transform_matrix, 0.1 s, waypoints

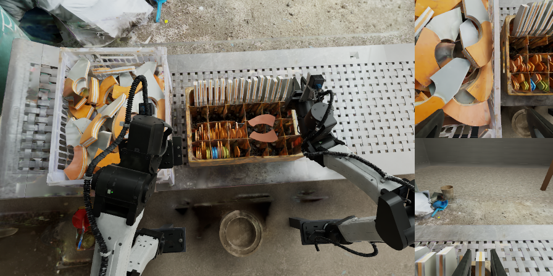R 491 -186 204, 99 -1 -15, 0 -100 1, 22. L 276 254 311, 48 1 -87, 0 -100 -1, 94. Camera 139 141 914, 24 -3 -97, -5 -100 2
right matrix: 0.155 -0.005 0.988 0.491 0.008 -1.000 -0.006 -0.186 0.988 0.009 -0.155 0.204; gripper: 0.022
left matrix: 0.875 0.001 0.484 0.276 -0.004 -1.000 0.009 0.254 0.484 -0.010 -0.875 0.311; gripper: 0.094

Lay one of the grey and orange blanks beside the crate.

right matrix: 0.165 -0.006 0.986 0.492 0.007 -1.000 -0.007 -0.186 0.986 0.008 -0.164 0.192
